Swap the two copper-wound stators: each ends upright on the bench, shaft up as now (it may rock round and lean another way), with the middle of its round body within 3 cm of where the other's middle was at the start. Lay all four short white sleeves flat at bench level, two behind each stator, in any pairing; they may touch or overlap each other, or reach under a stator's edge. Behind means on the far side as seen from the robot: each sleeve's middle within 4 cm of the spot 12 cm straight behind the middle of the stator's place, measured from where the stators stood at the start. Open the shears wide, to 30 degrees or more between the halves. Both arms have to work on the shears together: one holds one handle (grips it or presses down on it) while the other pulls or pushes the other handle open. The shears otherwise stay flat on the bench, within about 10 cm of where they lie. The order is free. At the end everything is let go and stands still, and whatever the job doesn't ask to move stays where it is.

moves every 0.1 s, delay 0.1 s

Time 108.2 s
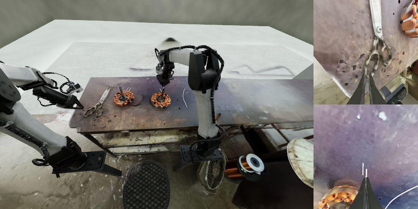C552 R521626393492599512590502544001 L400626341543589515589461475004

R507526498499504496500 L510501488495501494495
R505519502501503497500 L507501490496500495500
R504514505502502498500 L505500493497500497500
R505512505501502498514 L503501495
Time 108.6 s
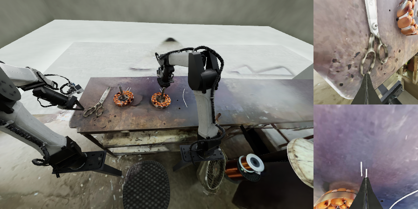C552 R522630391493599510591502542001 L401626339547587512587456476000

R505511504501502498513 L503501497499500499506
R505511503501502497508 L502501498
R504511503500502497500 L501502499
R504510502 L501502499
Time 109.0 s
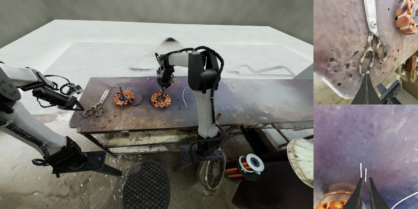C552 R522631392494599511591501542014 L402626338548587511586455476000

R503509501 L501502499
R502507501 L501502499
R501503500
hold
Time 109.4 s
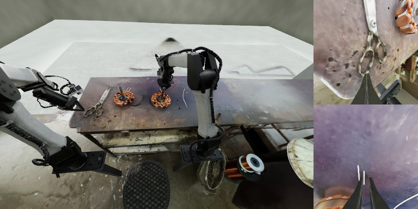C552 R523633392496599511591499541014 L402626338549587510586455477000

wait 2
R500494500501500501500
R500487500
R498473499503500502500
R497458498505500504500
R486439491508501506500
R476421483511501508500
R458422469513501509505
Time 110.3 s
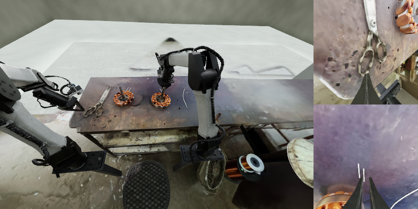C552 R522625392494599516592499539014 L402626338549587510586454477000

R443435454512501509505
R436460444509502507505
R435476446508503507500
R437480452510505508500
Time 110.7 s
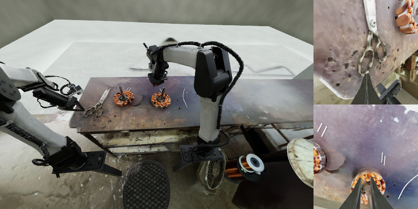C552 R501612375488597523591501542020 L402626338549587510586455477000

R438477457513507510500
R436471460515508511500
R434469461516508512500
R431473465515508513505
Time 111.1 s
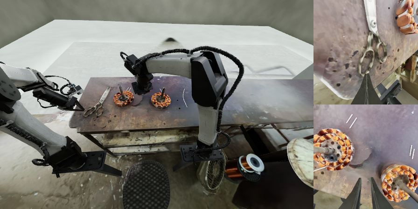C552 R483613360486594530591501542020 L402626338548587511586455476000

R429477470515508513505
R423486480514508513505
R419497487514508512500
R421508494513507511500
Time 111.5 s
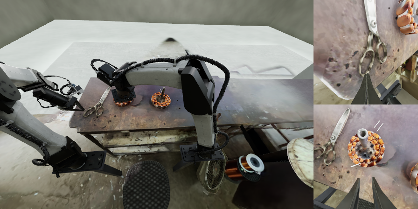C552 R457612346479588542592504539027 L402626338548587511586455476000

R423511498512507510500
R431510503511506510500
R438509504511505510500
R457510505510504509500
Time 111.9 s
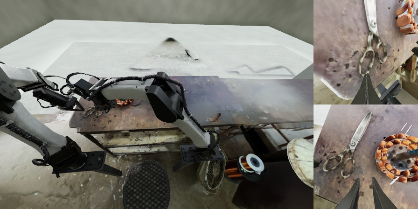C552 R436621345476584549593505537027 L402626338548587511586455476000

R468510507511504509500
R481504508509503508500
R487498509508503508500
R492493506506502507500
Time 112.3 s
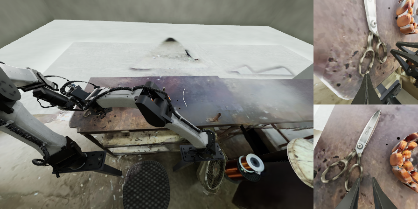C552 R428628346473578556594507535028 L402626338548587511586455476000

R495494503505501505500
R494489502504500504500
R493485502504500504500
R493484502504500504500
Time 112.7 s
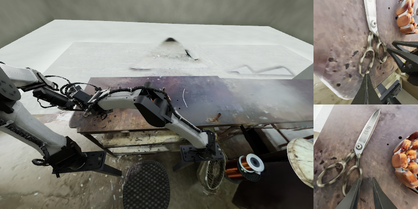C552 R429631347473578557594507534028 L402626338548587511586455476000

R494484502503500504500
R494485501503500504500
R495487500502500503500
R496488499
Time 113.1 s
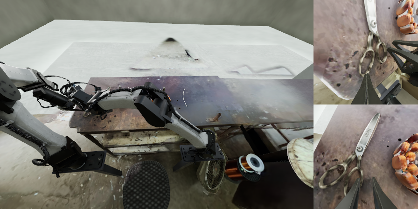C552 R428630347472576559594508534028 L402626338548587511586455476000

R497489499
R497489499
R498490501
R498490501
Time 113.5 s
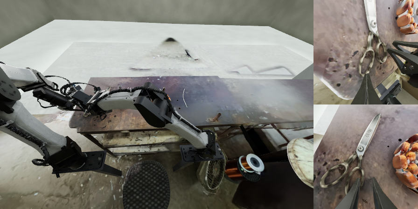C552 R428630347472576559594508534028 L402626338548587511586455476000

R498490501
R498491501
R499493501
R500496500
hold
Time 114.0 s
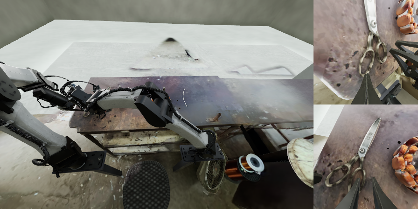C552 R427627347471575559594510534028 L402626338548587511586455476000

R501502500
R501503500
R501503500
R501503500
R501503500
R501503500
R501503500
R501502500
R501502500
R499506499 L504505499
R497510498 L508510499
R496513498 L508513500
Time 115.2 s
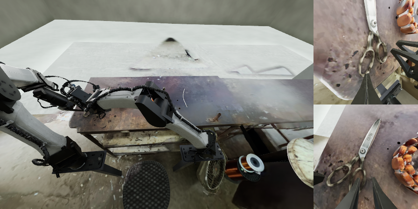C552 R427627347470575560594510534028 L402627337549587510586455477000

R496517498 L506512503
R498522498 L504511506
R498527498 L503512505
R498529498 L503511505
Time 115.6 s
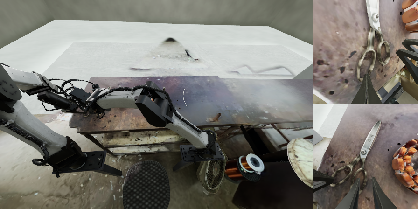C552 R426625347469574560593511534028 L404631336549587510586454477000

R499533497 L503510505
R501534497499500497500 L503507505
R502534497499500496500 L502504504
R503535496499500495500 L502501504
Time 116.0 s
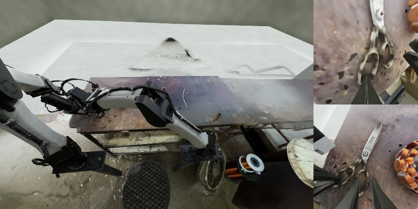C552 R425625348467573560593514534028 L405634337549587510586454477000

R504536496499500495500 L502501503
R504536496499500494500 L502501503
R505536496498500494500 L502501502
R505533496498500494500 L502500502
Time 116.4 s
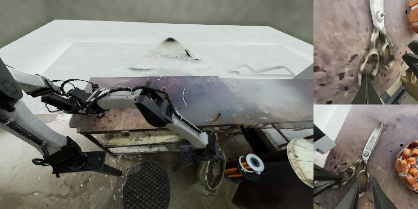C552 R425628347468573560593513534028 L405634337548587511586455477000

R505522497499500496500
R502509499
hold
hold
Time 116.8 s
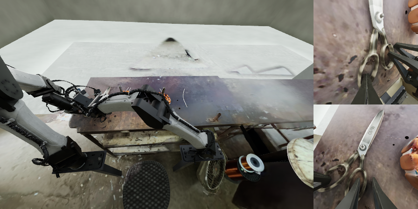C552 R426633347471574560594509534028 L405634338548587511586455477000

hold
R501500500499500500494 L500500500500500500504
R501500500499500500494
R501500500499500500488
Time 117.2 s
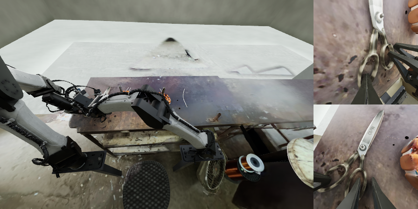C552 R426633347471574560594509534024 L405634338548587511586455477000

R501500499499500500488
R501500499499500500490
R502500499499499499493
R502500499499499499494
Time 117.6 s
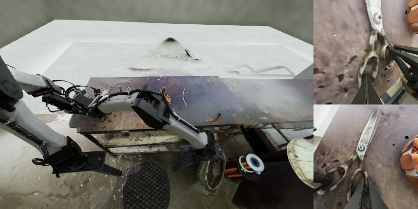C552 R425633347470574561594511533009 L405634338548587511586455477000

R502501499499499498495
R502501499499499498495
R502501499499499498495
R502501499499499499504
hold
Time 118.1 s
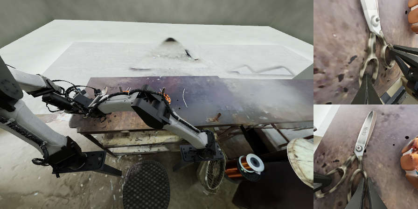C552 R425633347470574561594511533009 L405634338548587511586455477000

L493500504
L487499509
L479499515
L473499519
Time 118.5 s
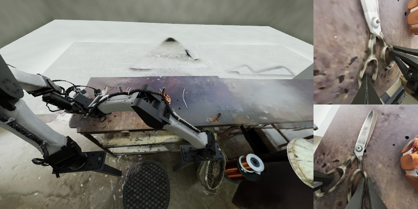C552 R425633347470574561594511533009 L405634339550586510586453477000

L471499521
L471499521500501503500
L473499521500502503500
L475499521499502503500
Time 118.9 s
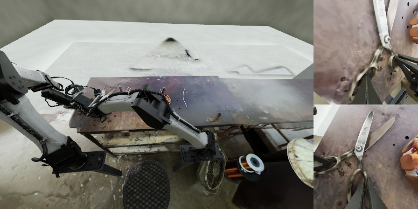C552 R425633347470574561594510534009 L398634349550586512585453477000

L479500516498502503500
L483500512498502502500
L488500504497502502500
L488500504499502504500
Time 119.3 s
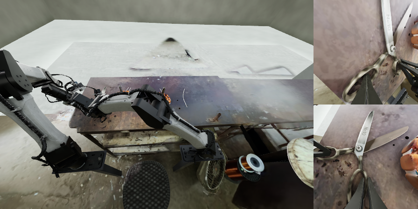C552 R425633347470574561594510534009 L395634353552585510584451479000

L488500504501502505500
L487500504502502505500
L486500504502501505500
L487500504502502505500
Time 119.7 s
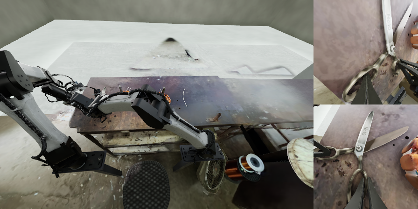C552 R425633347470574561594510534009 L395634353552585510584451479000

L489500504502502505500
L490500504502501504500
L492500504502501503500
L494501504502500502500
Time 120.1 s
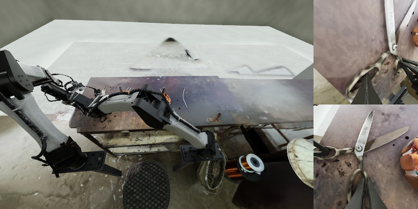C552 R425633347470574560594510534009 L394634353550586508585453478000

L495501504
L496500503
L496500503
L497501503
L497501503
L498501503
L498501503
L498501503
L498501503
L498501503
L498501503
L498501503
L498501503
R500500500500500499517 L498500503
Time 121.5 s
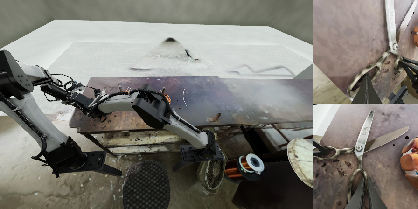C552 R425633347470574560594511534009 L393634353550586508585453477000

R500500500500500499517 L498500503
R501499501501501499511
R500500503 L508500490496500497500
R500500504 L511500486494500496500
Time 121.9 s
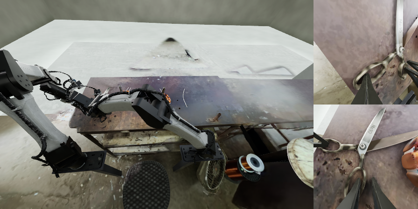C552 R425633346469575558593511534026 L390634357546588515588459475000

R500500503 L510500487494500496500
R500500503 L510501487494500496500
R499500504 L509501488495500496500
R498496504 L509501488495500496500
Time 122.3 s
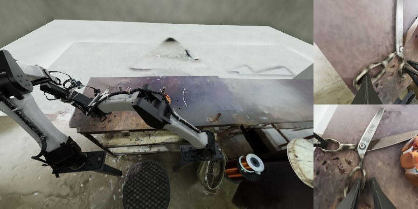C552 R426633346470576558593510534026 L390634357546588514587459475000

R497491504 L509501489495500497500
R496486504502501502500 L508496489495500497500
R494481505503501503500 L508492488495501498500
R492473505503501504500 L507486488496501498500
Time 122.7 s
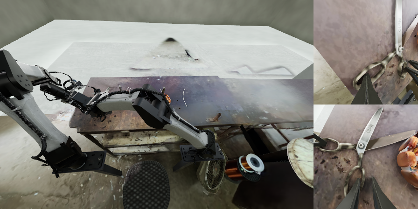C552 R427632345473577557594507534026 L391634356547587513587457475000

R490463506503501505500 L507480490497501498500
R489451506504501507500 L506469492
R490444506504501507500 L504459494
R503438503504501506500 L502444498
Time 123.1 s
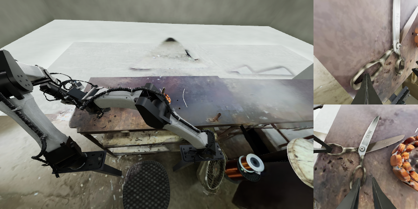C552 R427623345475578557594506534026 L392632353549587509586453478000

R515431502504501505500 L501432500
R537436498504501504513 L506423491506498504514
R552432497505501505513 L513419480510496506512
R560432495506501508515 L522421463517492511533
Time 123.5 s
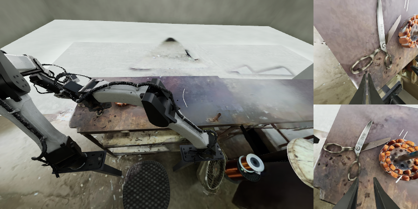C552 R440614342482582555594498534038 L392615354545588515588459475012

R556434498507501511509 L527428452523489515525
R555442502507501511514 L527440450527487518537
R555448504508501511510 L521446460531486520524
R556452503508501510514 L513457472528487519526
